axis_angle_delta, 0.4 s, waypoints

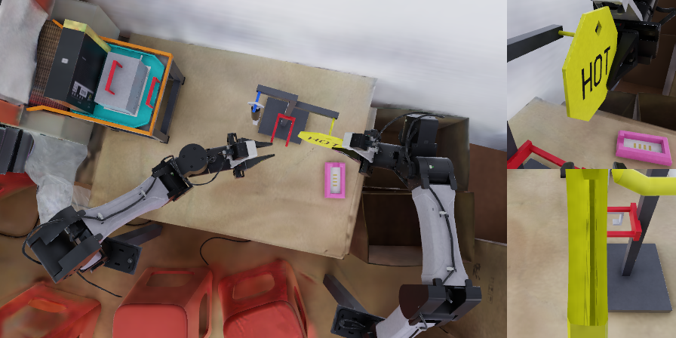R 445 -141 179, -1 87 -50, 100 1 0, 4. L 388 21 213, 45 -88 -11, -89 -46 0, 23. Camera 290 26 1010, 6 2 -100, 28 -96 0

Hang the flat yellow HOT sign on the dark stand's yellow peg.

right position: 0.6 -0.1 -0.5; rotation: -0.17 0.98 0.09 0.4; gripper: 0.0
left position: 0.0 0.0 0.0; gripper: 2.4
